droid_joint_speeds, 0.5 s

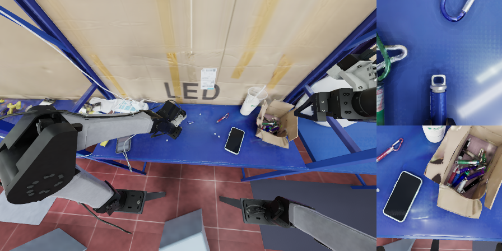R joints -13 76 97 -85 -7 -13, 271 -348 299, 46 3 -89, 3 -100 -2, 91. L joints -32 104 60 -23 2 1, 337 101 17, 32 -22 -92, -56 -83 1, 12. Camera 56 1 550, 52 6 -85, 6 -100 -3

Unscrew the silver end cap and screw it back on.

[0.00, 0.00, 0.00, 0.00, 0.00, 0.00, 0.00, 0.00, 0.00, 0.00, 0.00, 0.00, 0.00, 1.00]
